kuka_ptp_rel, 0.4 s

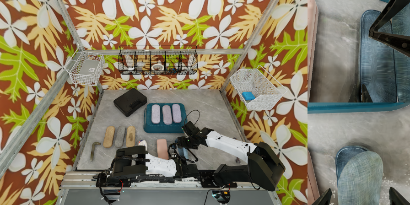R joints 39 78 41 -37 -6 39, 193 -124 42, 14 25 -96, 3 -97 -25, 80. L joints -87 113 66 -29 -39 -91, 123 -78 24, 63 -17 -76, 6 -96 27, 6. Camera -117 63 864, 64 1 -77, 0 -100 -1

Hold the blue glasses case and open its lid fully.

R: PTP_REL {A1 -1.35, A2 -1.67, A3 -0.12, A4 -1.73, A5 -0.24, A6 -0.72}
R: GRIP(79.5)
L: PTP_REL {A1 -0.20, A2 0.09, A3 0.38, A4 -0.32, A5 -0.53, A6 0.09}
L: GRIP(0.0)
